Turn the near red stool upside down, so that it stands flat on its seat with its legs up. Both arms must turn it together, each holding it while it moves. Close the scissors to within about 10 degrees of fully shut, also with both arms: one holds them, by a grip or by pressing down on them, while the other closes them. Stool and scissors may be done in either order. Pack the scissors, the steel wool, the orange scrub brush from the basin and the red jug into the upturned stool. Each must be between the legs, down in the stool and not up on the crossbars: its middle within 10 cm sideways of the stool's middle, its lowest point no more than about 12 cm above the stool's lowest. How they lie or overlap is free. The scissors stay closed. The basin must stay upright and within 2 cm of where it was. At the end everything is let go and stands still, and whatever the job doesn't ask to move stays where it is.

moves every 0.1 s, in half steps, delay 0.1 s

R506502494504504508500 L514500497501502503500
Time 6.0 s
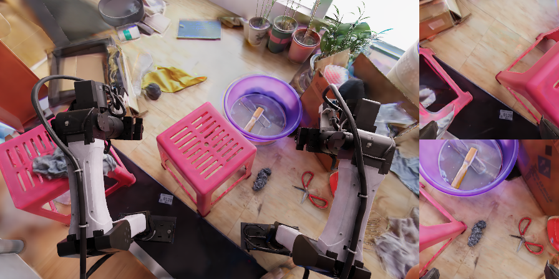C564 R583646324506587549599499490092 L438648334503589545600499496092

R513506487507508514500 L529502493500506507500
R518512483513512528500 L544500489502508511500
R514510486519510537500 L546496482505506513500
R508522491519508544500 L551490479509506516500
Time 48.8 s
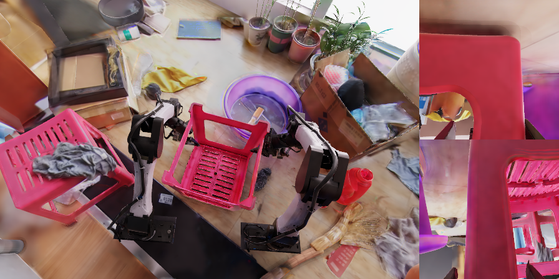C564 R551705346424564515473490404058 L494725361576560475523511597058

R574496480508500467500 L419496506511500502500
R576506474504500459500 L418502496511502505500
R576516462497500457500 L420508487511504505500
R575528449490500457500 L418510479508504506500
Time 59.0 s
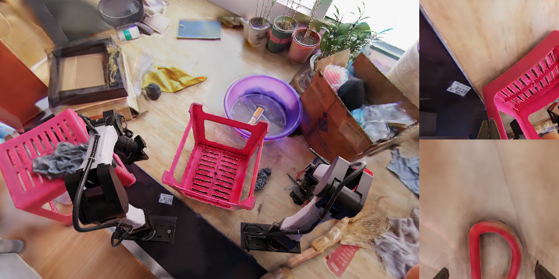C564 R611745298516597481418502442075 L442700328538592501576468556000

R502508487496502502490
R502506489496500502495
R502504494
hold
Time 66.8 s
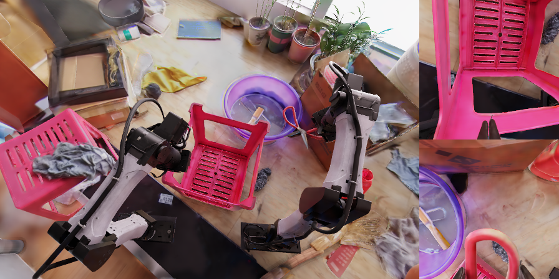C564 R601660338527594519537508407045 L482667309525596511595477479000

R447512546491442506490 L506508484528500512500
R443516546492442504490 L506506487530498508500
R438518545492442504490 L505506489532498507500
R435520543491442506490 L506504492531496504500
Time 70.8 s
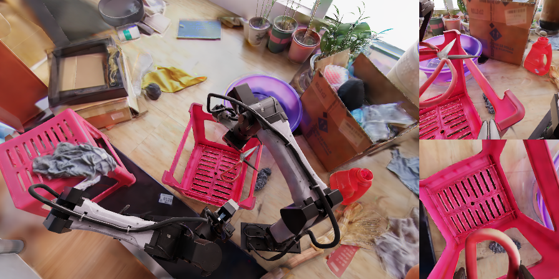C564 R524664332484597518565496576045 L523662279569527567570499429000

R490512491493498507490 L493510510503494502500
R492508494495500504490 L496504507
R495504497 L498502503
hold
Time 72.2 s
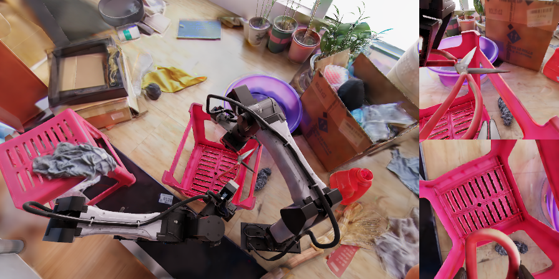C564 R522666331480597515564501577045 L524666294562526574577500436000

L461496519498514499500
L456488516498514496500
L457494521498512499500
L464496529500512500500
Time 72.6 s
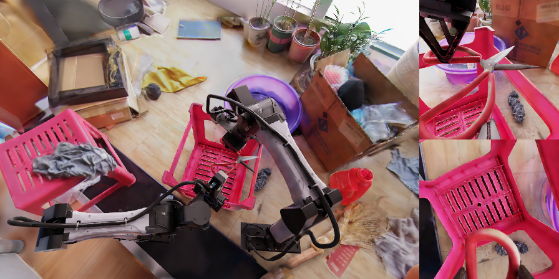C564 R522666331480597515564501577045 L515668301562527573576501435000

L470498530500514500500
L487500515499516502500
L498500511499518502500
L503500509497518501500
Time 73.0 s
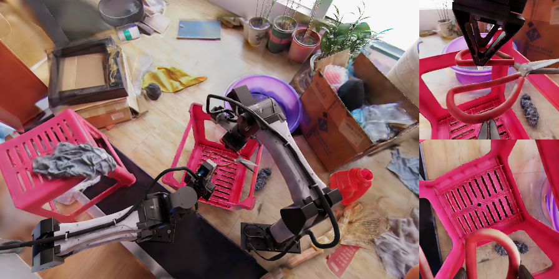C564 R522666331480597515564501577045 L509668309561527574577501436000

L501500513498514499500
L504496505498514499500
L508494503499514497500
L508492503499514497500
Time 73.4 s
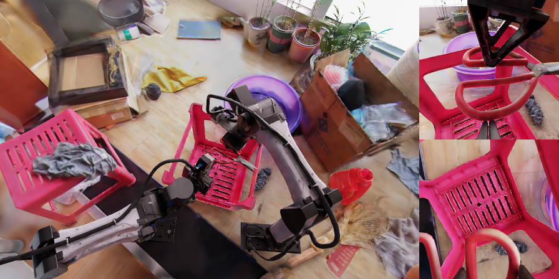C564 R523666331481597515564501577045 L507669313562529573576502435000

L509492504499512497500
L509494504501512498500
L509494504501510498500
L509494501499510497500
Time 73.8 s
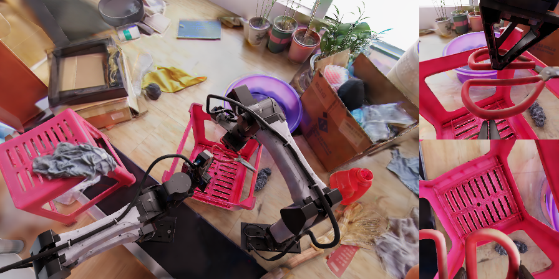C564 R523666331481597515564501577045 L506668316562529573576501435000

L511496495498510499500
L512494493499510497500
L511492491499510497500
L510492492499508497500
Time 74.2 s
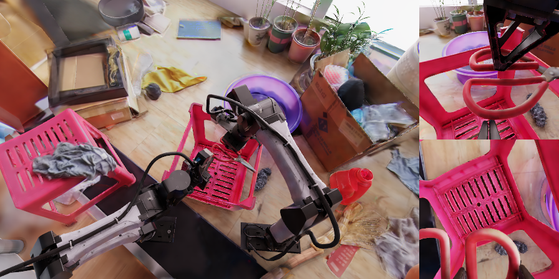C564 R523666331481597515564501577045 L506669317563529572575501434000

L510492492499508497500
L510492492501506498500
L507492493501506498500
L505492496
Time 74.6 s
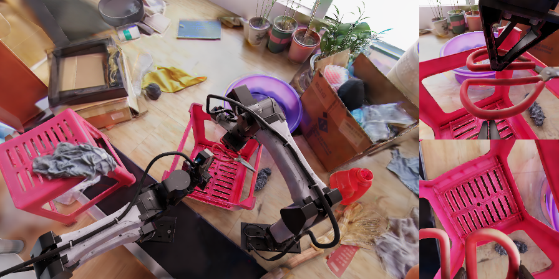C564 R523666331481597515564501577045 L507669316564529571574501432000

L505492496
L504492498
L502492501
L500492500
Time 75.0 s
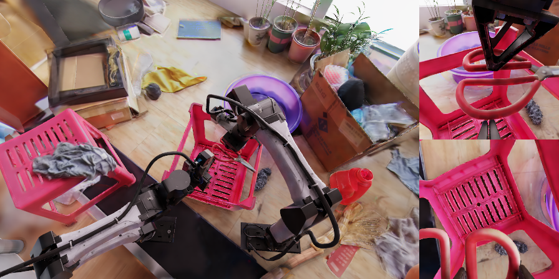C564 R523666331481597515564501577045 L507669316566529570572501431000

L500492500
L500492500
L500492500
L500492500
L499492502
L499492502
L500492500
L500494500
L500496500
L500496500
L500496500
L500496500
L500496500
L500496500
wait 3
L481488485
L462480470500498500500
L444468479496494502500
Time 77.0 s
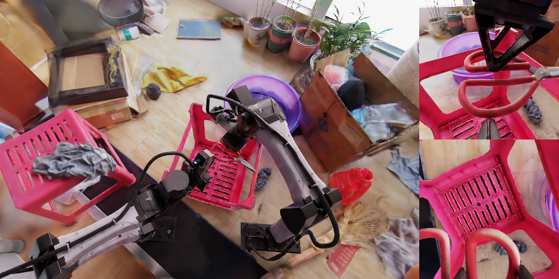C564 R523666331481597515564501577045 L507668315566529569572501431000

L436464498494488506500
L451476508496488507500
R497510501500508500490 L451480515494488506500
R492518502498518499490 L446484519489488509500
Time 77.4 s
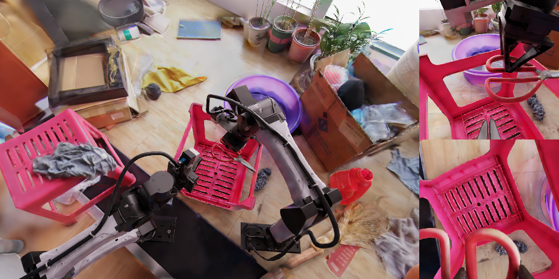C564 R523666331481597515564501577045 L495659313561530573576501435000

R493520500498520499490 L456488519491490510500
R494530501499532497490 L457484514490492508514
R493540503499542497490 L448488513486492510510
R498528499499534497490 L462496510490494508507
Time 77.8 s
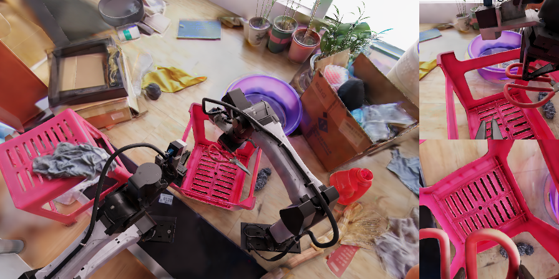C564 R520671331482597516571502571045 L485653316552536577582501443007

R500532500502540497490 L467496509491496506525
R498542506506546499490 L460508509484494509525
R499558502504550498490 L446508516483486508538
R506558499506552499490 L446508519483488508526
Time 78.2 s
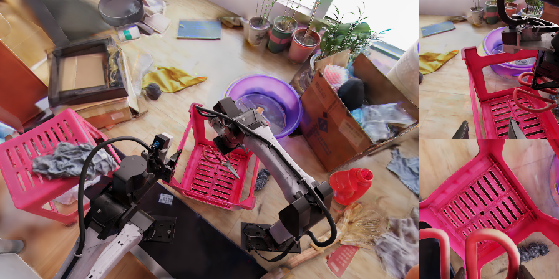C564 R517678332485597517581502559045 L477650318546539580586501450035

R512556501508548498490 L447518522481488507538
R516556501508544498490 L447524522481488507526
R521552502508538498490 L449530521482488505518
R523552501508534498490 L448532520482488505506
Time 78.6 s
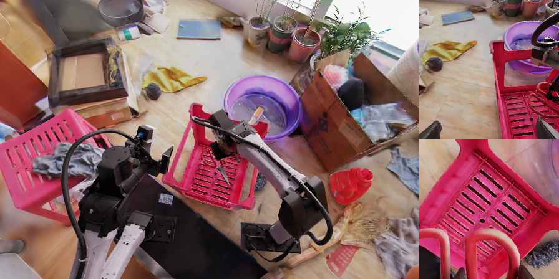C564 R516692331490597520591501541045 L465648321534546583593501462085

R526552501507530497490 L445532521483488503500
R528554502507530497490 L442532521483486503500
R532556502505532496490 L468528515487494501500
R537560503503534495490 L491524506490502501500
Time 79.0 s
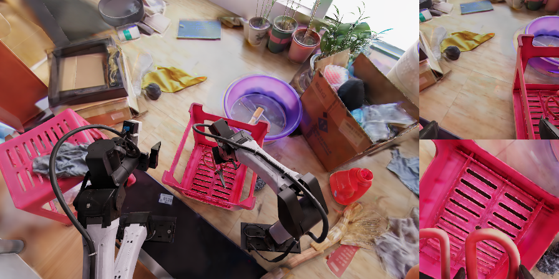C564 R519704331494597523597500526045 L452650325521551583597501475091

R541566504502538494490 L503522502491506499500
R545572501500540493490 L503522502491504499500
R549574499498546492490 L503522502492504497500
R554572502499550490490 L502524504491502499500
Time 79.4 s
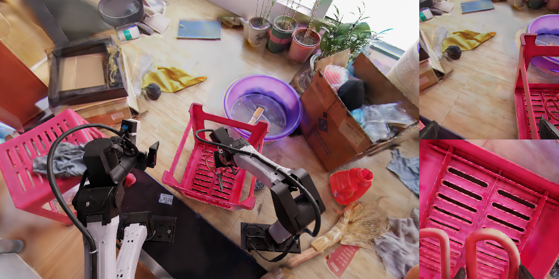C564 R521715330498597524599499512044 L452650325521552583597501474091

R555568504502552489490 L502522504492502497500
R555566504504552491490 L502520501494500498500
R547544502503542492490 L500516500
R542538502503534492490 L500514500
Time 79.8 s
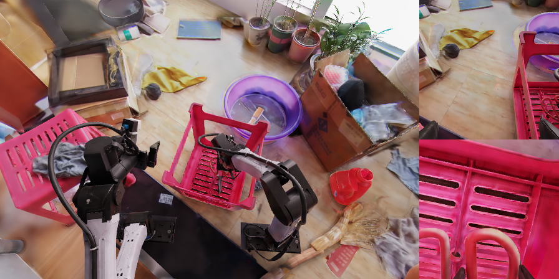C564 R526726330504597523600497493044 L452651326522553582596500473091

R537534506504528493490 L501514498
R535536505504526493490 L500510500
R535532502503522492490 L498506499
R531526504504518493490
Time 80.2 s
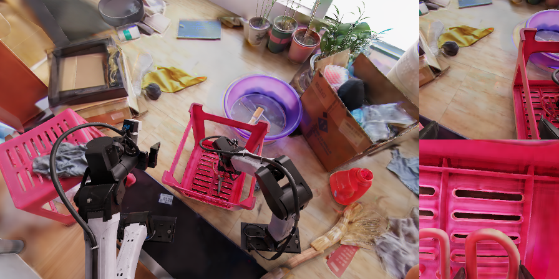C564 R529733329509597521598496480044 L452652325523554581596500473091

R527520506504514493490
R525518505503512492490
R525518505502510494490
R525520505503510495490
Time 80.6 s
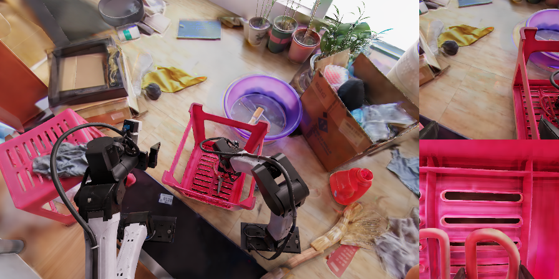C564 R529736329510597521597495476044 L452653325523554581596500473091

R524518504503508495490
R525514502502508494490
R524508504502508494490
R523504506503508495490
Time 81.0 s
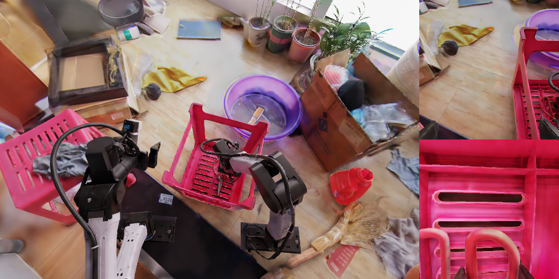C564 R530739329510597521597495476044 L452653325523554581596500473091

R522502507503508495490
R523502506503508495490
R523502506503506495490
R518502505503506495490
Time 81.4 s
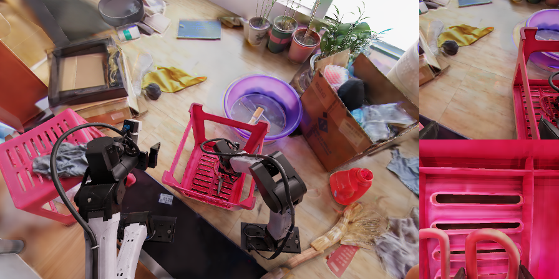C564 R531739329511597522596495474044 L452653325523554581596500473091

R511500502
R506500502
hold
hold
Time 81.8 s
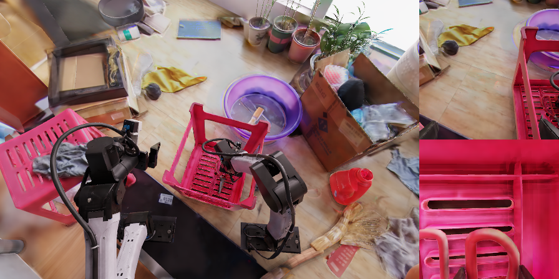C564 R532739329513597522596494472044 L452653325522554581596500473091

hold
hold
R501500498498500499514
R501500498498500499509
R501500498498500499507
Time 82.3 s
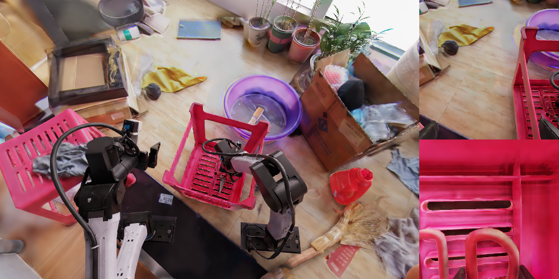C564 R532739330513596523596494472049 L452653325522554581596500473091

hold
hold
hold
R493486507502498504500
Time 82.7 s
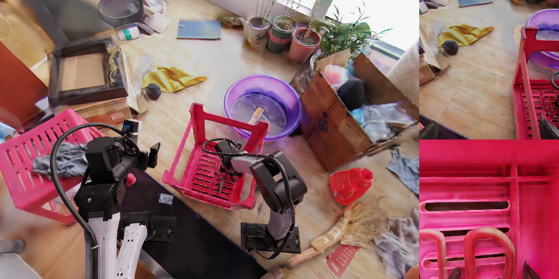C564 R533739330514596523596493472053 L452653325522554581596500473091

R488470514507498504500
R481442521510498507500
R473412530513498509500
R453374538519498511500
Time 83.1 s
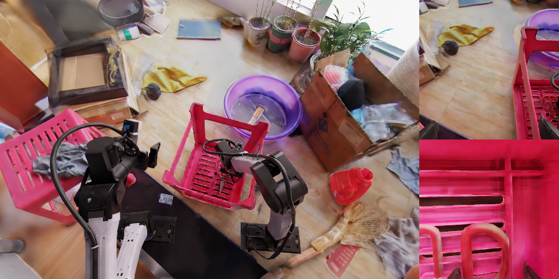C564 R534737328515597520596491472053 L452653325522554581596500473091

R437354544523498513500
R433346539524498511500
R432346533521498512500
R442346540519502511500
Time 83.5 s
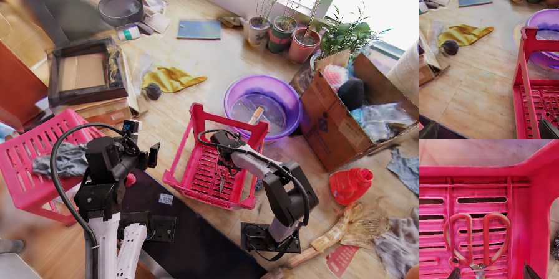C564 R529721331514596523596493472053 L452653325522554581596500473091

R449346550518504510500
R463352562517506511500
R471366568513504509500
R489392570507506507500
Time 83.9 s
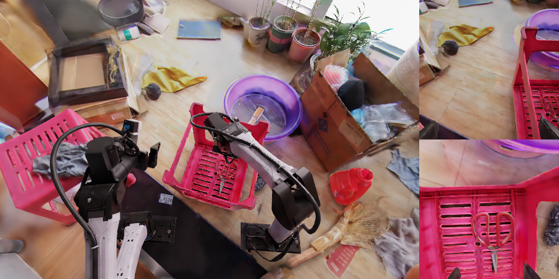C564 R523695337513595527595496469053 L452653325522554581596500473091

R503412574503506507500
R516422576501504510500
R517426574501502513500
R521438569499498516500
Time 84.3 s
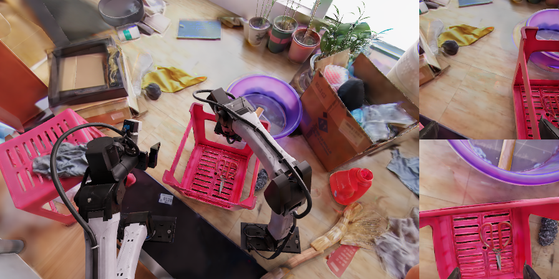C564 R526681349514596526593497463053 L452653325522554581596500473091

R524448564497494519500
R524466564497488522504
R520478567501484527500
R514494565502482530500
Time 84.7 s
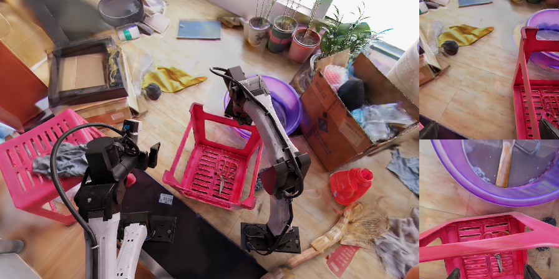C564 R534674360508597524592502460055 L452653325522554581596500473091

R513506559502480530500
R515520553502482530500
R515526549502484530500
R517530543501490527506
